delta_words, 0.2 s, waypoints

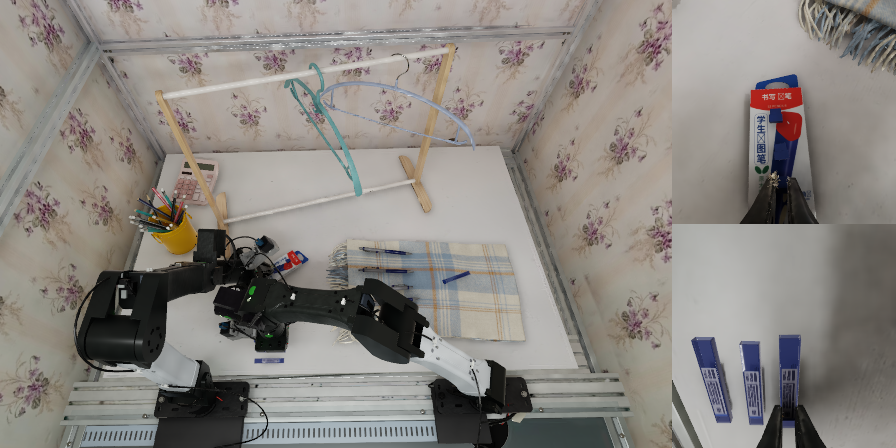R -161 903 260, -2 100 0, -2 0 100, 10. L -197 887 433, 60 70 38, 54 0 -84, 10. Camera 923, -2 84 54, 100 2 0

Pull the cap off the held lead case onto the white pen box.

R right 3 up 1 near 1 tipright 1 close 10 L away 1 tipaway 0 close 5
